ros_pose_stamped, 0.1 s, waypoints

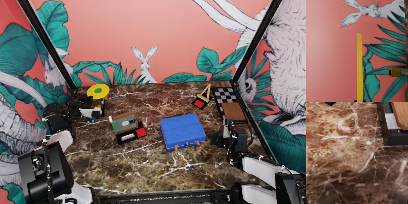R 296 -321 51, 78 -9 -62, -11 -99 1, 96. L 439 334 235, 87 -49 -8, -9 0 -100, 4. Camera -86 54 827, 63 -3 -78, -6 -100 -1
right_pose: {position: {x: 0.2963, y: -0.3213, z: 0.0508}, orientation: {x: 0.899, y: -0.045, z: 0.434, w: 0.028}}
right_gripper: {position: 0.0957}
left_pose: {position: {x: 0.4390, y: 0.3344, z: 0.2346}, orientation: {x: -0.386, y: 0.625, z: -0.594, w: 0.327}}
left_gripper: {position: 0.0043}

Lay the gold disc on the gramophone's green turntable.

right_pose: {position: {x: 0.2965, y: -0.3213, z: 0.0511}, orientation: {x: 0.899, y: -0.045, z: 0.434, w: 0.028}}
left_pose: {position: {x: 0.4521, y: 0.3501, z: 0.2511}, orientation: {x: -0.349, y: 0.637, z: -0.597, w: 0.341}}
left_gripper: {position: 0.0000}
